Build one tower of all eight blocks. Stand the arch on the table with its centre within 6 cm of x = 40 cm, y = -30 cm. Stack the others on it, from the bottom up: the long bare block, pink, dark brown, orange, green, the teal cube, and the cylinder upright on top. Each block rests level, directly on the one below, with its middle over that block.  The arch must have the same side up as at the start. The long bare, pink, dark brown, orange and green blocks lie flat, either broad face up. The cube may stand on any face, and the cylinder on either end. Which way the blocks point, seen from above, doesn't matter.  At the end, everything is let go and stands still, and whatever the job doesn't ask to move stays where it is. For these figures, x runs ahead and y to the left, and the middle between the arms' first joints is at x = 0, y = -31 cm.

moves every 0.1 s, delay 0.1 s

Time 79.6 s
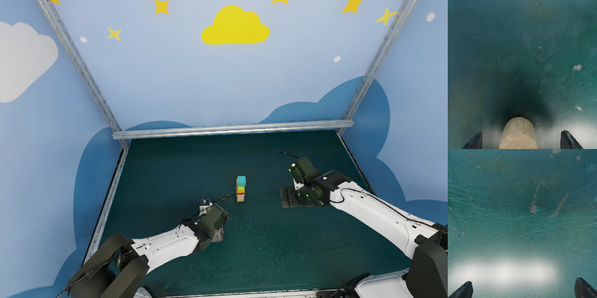C549 R560681338499594535600500503092 L481705322499590544600499505063

hold
hold
L499501500500500501460
L499500500500500501460
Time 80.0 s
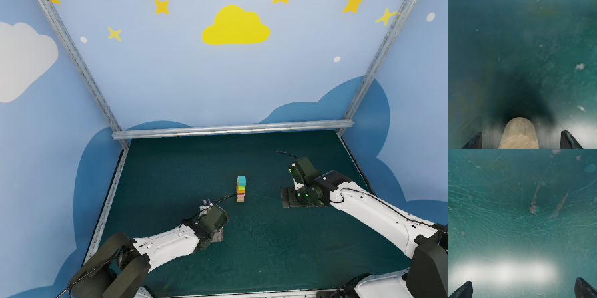C549 R560681338499594535600500503092 L481705322499590544600499505053

L500500500500500501460
L500500500500500500472
L500499500500500500473
L500499500500500500473
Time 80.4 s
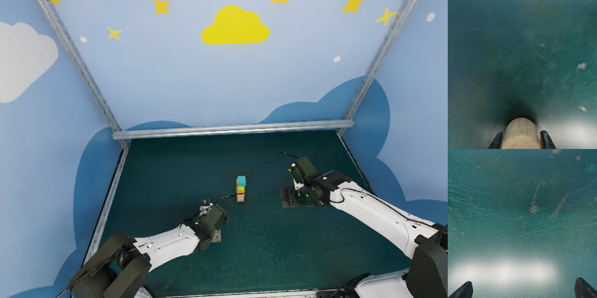C549 R560681338499594535600500503092 L481705322498590543600499505028

L502480502
L504462503
L513443514
L522432525502501498490
L527437531
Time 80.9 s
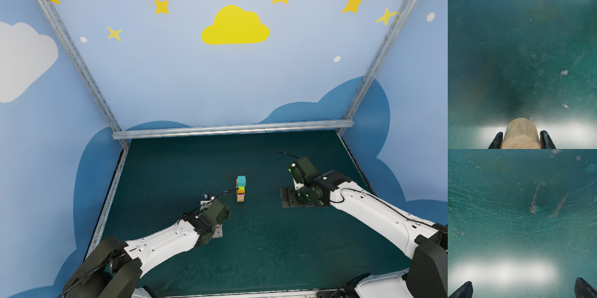C549 R560681338499594535600500503092 L484695325499590544600499505028

L527448532499500501490
L528461532496501503490
L530465534496501503490
L528470531497501503490
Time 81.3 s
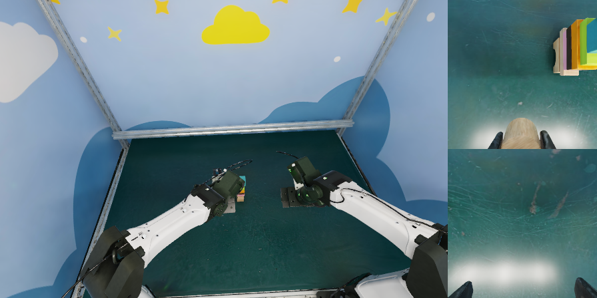C549 R560681338499594535600500503092 L497676340501588547600496505028

L525475528498501502490
L521481524497501502490
L513487516497501502490
L513489516498501502490
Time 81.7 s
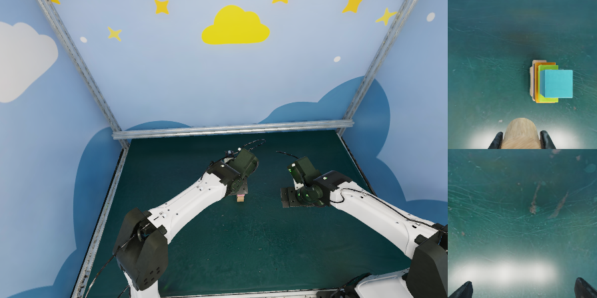C549 R560681338499594535600500503092 L505670350501588547600496505028

L511490514
L513489517
L511491514
L508496511
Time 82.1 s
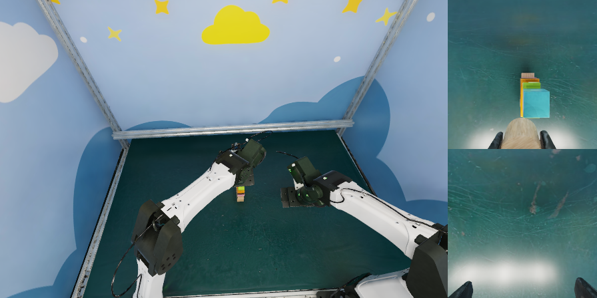C549 R560681338499594535600500503092 L511668356501589546600497505028

L505499508
L504501507
L504501507
L505499508
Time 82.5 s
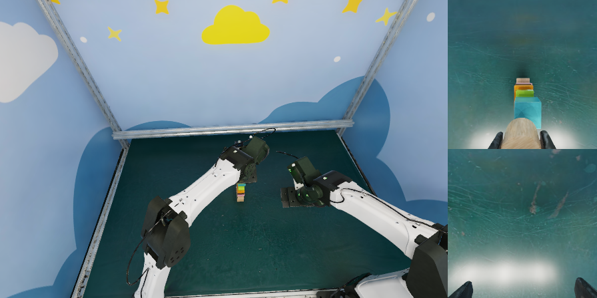C549 R560681338499594535600500503092 L513669358500589545600498505028

L504497507
L502499505
L501501503
L500501503
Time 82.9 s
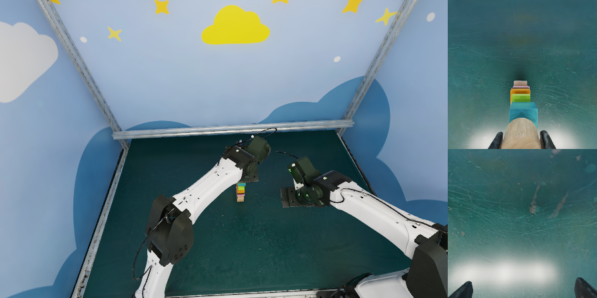C549 R560681338499594535600500503092 L514670359500589545600498505028

L500500503
L500500503
L500501503
L500500503
L500501503
L500501503
L500501502
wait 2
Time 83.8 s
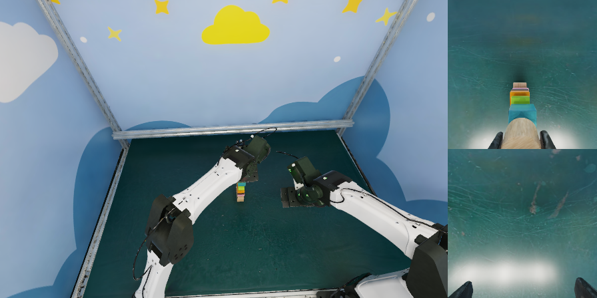C549 R560681338499594535600500503092 L514670360500589546600498504028

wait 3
L500504500
L500508500498500500490
L500509500
L501508500498500501490
L501505499
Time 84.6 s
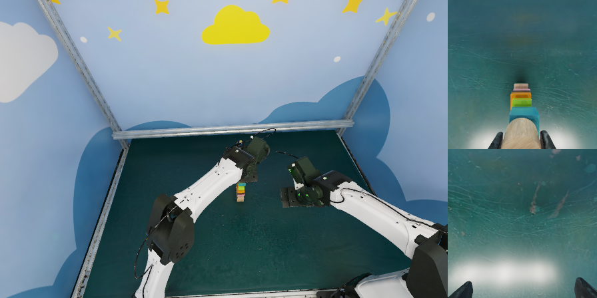C549 R560681338499594535600500503092 L513673360499590544600499505028

L502502499
L501500499500501500539
L502500499500501500539
L502500499500501500532
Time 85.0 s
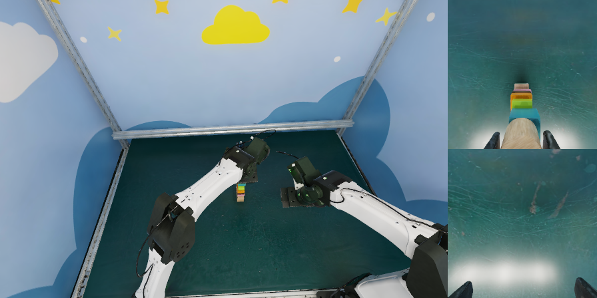C549 R560681338499594535600500503092 L513673361499590544600499504064

L501500498
L501500498
L501500498
L501500498
L501482493499500500507
L502464489499500500507
L486453484500500500511
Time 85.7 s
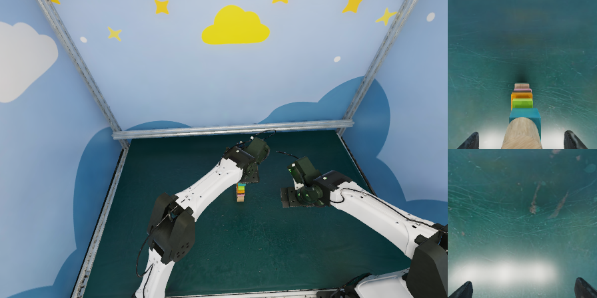C549 R560681338499594535600500503092 L513672360498590544600500504070

L470451479500499500508
L455471473499499501511
L450479475500499500507
L450486480
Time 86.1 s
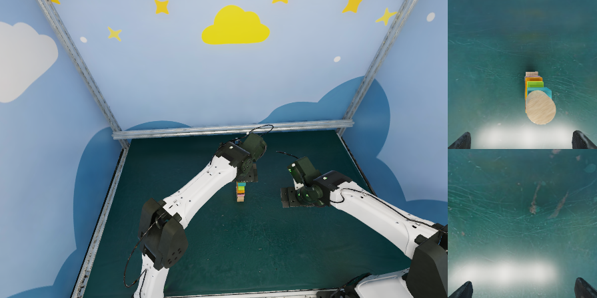C549 R560681338499594535600500503092 L504664352496591541600502504085

L469487492503500497500
L477491495504501496507
L481493496505501496507
L478495493504501497500
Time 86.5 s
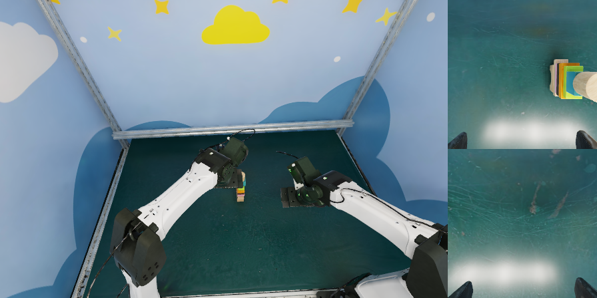C549 R560681338499594535600500503092 L493666348495592540600503505092

L482489496505500496500
L489488500505501496500
L492492500505501496500
L493495499504500496500
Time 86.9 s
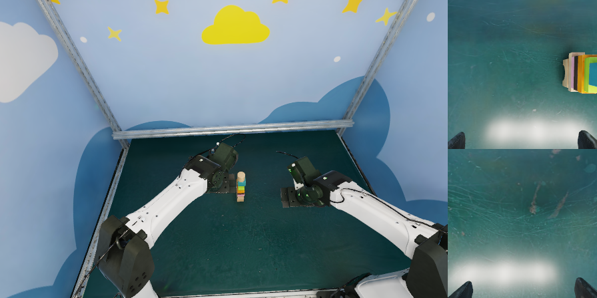C549 R560681338499594535600500503092 L488668346496591541600503504092

L493495499504500497500
L494492500504500496500
L496489501505500496500
L496490501504500496500
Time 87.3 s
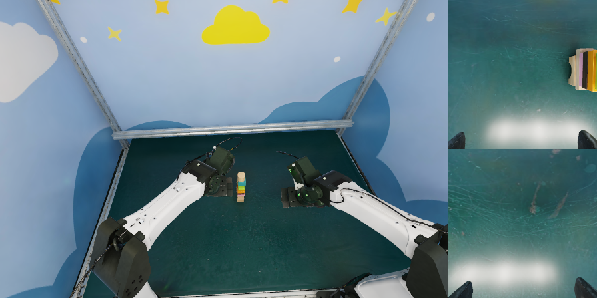C549 R560681338499594535600500503092 L486670345496591540600503504092

L496491501504500497500
L497491501504500497500
L497490501504499497500
L499487501504499497500
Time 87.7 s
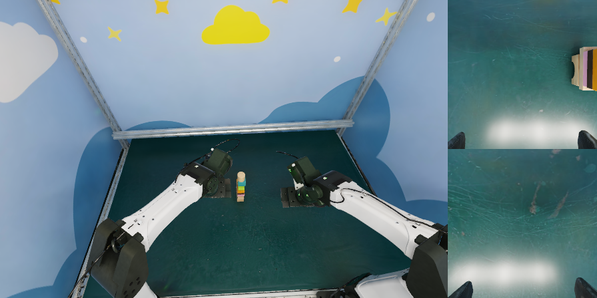C549 R560681338499594535600500503092 L485672345496591540600502504092

L499486502504499497500
L499486501504499497500
L499486501504499497500
L499488501503499497500
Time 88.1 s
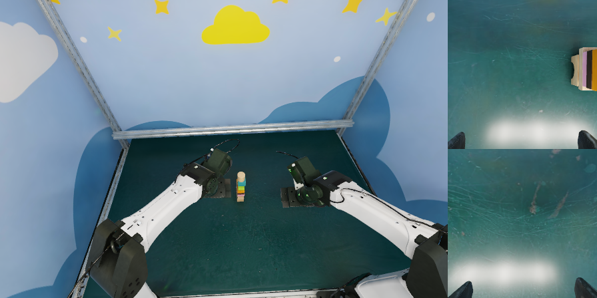C549 R560681338499594535600500503092 L485670345497591542600501504092

L499493501
hold
hold
hold
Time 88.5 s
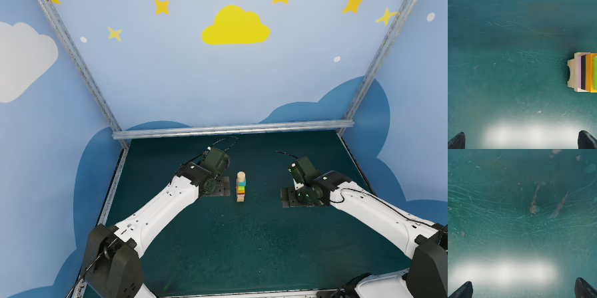C549 R560681338499594535600500503092 L485668345498590544600500504092

hold
hold
hold
hold
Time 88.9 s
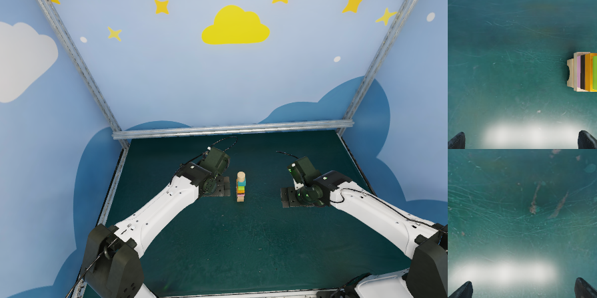C549 R560681338499594535600500503092 L485668345499590544600499504092

hold
hold
hold
hold
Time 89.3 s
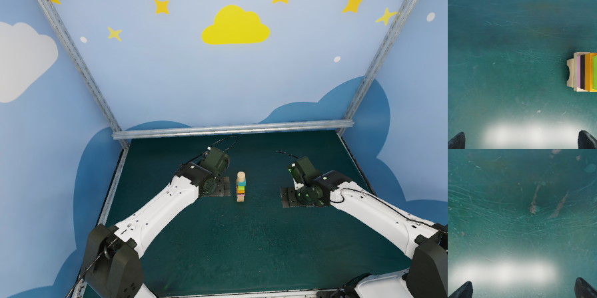C549 R560681338499594535600500503092 L485668345499590544600499504092

hold
hold
hold
